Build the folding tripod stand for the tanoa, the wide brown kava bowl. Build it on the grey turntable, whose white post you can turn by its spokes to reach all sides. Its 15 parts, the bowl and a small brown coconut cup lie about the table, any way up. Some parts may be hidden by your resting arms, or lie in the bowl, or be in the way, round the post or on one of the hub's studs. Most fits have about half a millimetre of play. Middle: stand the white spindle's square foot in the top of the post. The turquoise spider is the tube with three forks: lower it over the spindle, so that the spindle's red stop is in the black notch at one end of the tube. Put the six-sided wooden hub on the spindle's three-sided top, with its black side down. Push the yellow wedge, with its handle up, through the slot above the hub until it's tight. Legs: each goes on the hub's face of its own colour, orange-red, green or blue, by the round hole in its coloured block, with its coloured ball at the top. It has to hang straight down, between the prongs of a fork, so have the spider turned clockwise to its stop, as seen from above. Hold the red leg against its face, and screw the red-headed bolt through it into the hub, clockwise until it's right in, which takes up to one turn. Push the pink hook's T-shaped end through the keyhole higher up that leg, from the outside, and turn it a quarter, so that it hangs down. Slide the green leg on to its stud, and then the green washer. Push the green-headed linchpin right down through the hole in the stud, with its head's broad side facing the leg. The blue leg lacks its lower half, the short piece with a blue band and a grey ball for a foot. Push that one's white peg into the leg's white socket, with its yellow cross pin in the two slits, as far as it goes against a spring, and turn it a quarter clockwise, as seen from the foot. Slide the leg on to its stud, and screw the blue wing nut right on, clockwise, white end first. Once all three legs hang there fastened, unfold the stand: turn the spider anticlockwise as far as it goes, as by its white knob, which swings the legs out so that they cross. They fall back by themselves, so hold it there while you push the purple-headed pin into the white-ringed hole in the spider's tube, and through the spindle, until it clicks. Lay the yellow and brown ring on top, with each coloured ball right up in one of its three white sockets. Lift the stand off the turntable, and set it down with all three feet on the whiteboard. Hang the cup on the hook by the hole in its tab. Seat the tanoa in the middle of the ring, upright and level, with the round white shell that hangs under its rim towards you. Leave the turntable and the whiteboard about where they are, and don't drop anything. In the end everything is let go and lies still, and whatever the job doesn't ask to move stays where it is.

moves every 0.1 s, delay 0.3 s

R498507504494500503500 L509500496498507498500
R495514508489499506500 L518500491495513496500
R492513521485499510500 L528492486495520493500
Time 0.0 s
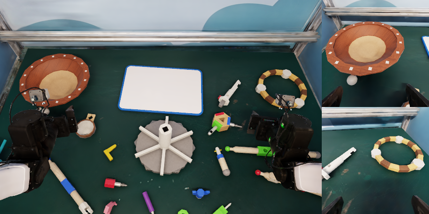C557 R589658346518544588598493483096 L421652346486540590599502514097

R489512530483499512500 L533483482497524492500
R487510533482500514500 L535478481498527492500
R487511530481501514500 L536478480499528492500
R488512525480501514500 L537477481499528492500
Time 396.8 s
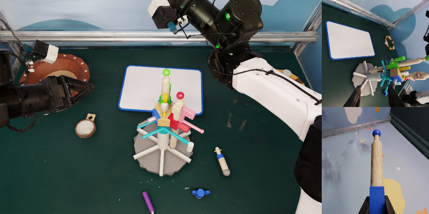C557 R499564375427459554543410490018 L459610335571545555565428475042

R489543524525507490490 L503494535482483485500
R492534517518506492490 L502495526487487490500
R492535516517505492490 L502496524488487490500
R491537516518505492490 L502496525487487490500
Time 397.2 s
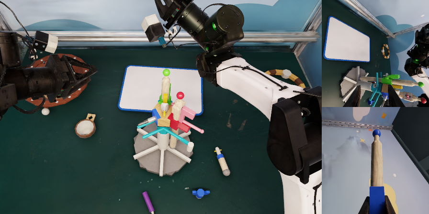C557 R496572382425452546534413465018 L460609345569545557555417499042

R492534516516505493490 L502497524489488491500
R491546520513505493490 L502498525489489491500
R489554523511505492490 L502499524489488491500
R489552523511504493490 L503498526489489491500
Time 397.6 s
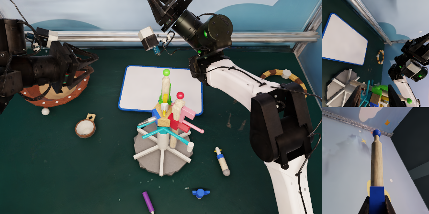C557 R493579386424449539527420447018 L461607352567545559545412516042

R489556523510504493490 L503499527488488490500
R489558523509504493490 L503499528487487489500
R491553520507504493490 L503500525488488490500
R493547518504503494490 L503500528487487489500
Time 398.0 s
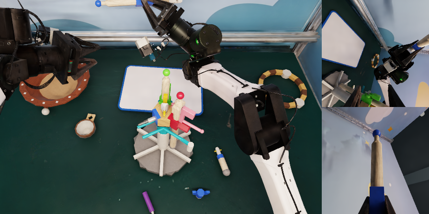C557 R489590390422447534521427435018 L462606358566545560534411530042

R495542517501503495490 L504500531485486487500
R497532515499502497490 L505501536484484485500
R498529514497502497490 L506503536482483485500
R499528513494502497490 L506505535483485486500
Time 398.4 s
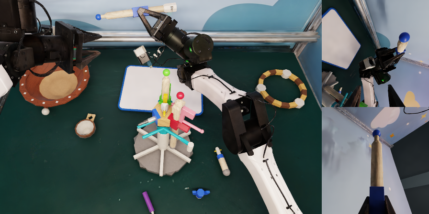C557 R486599394421447529517435426018 L462604366564545562520412543042

R499528513494502497490 L506504532485487488500
R500528513493502497490 L504506522489490491500
R499528512493501497490 L504509518490491493500
R500526512493501498490 L505510516492493495500
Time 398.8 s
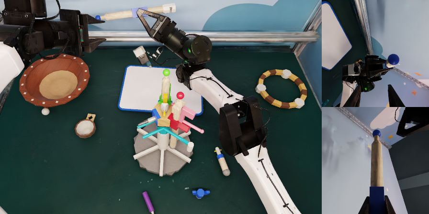C557 R486600394421446527516438423018 L464602377562544565500417556042

R499524510494501498490 L505508518493494496500
R499516507496501499490 L504509514494495497500
R500505502 L504510511495496499500
R501496499 L505511510496496500500
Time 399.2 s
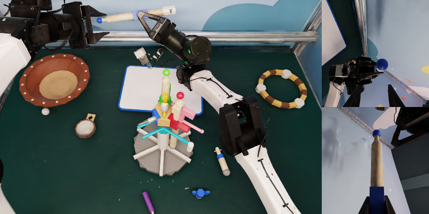C557 R486604396420448530514435425018 L465602382562543566489422561042

R501494498 L507511511496497500500
R501491497 L507513511497498500500
R501490497 L506513511497498500500
R501490498 L504512509497498501500
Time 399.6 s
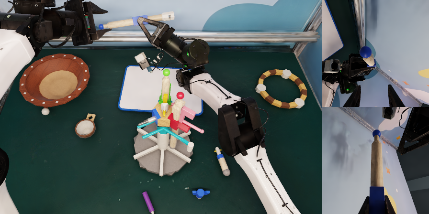C557 R485609398419451532513432428018 L466602385561543567485423563042

R501491498 L503509508498498501500
R501491497 L502507506
R501491497 L502508504
R500492497 L502509504498498501500
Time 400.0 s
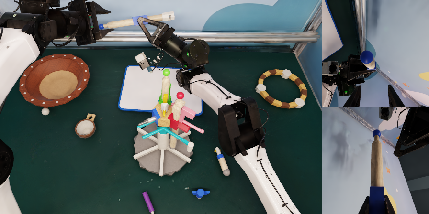C557 R485609398419451532513432428018 L468603387561543566484425564042

R500493498 L502509504
R500494498 L502508504
R500494499 L501506503
R500494499 L500503502
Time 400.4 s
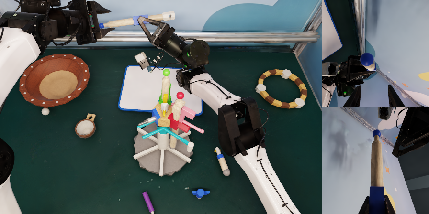C557 R486609398420450532513432427018 L468603387561543567484425564042

R500495499
R500496499
R500498500
R500498500
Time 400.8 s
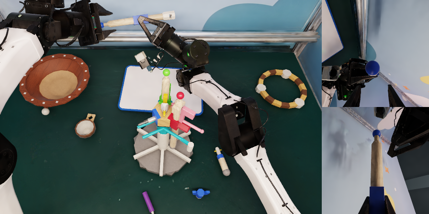C557 R486608397420449532513433427018 L468605388560545567484426565042

R500498500
hold
hold
R500498500
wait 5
L505503506
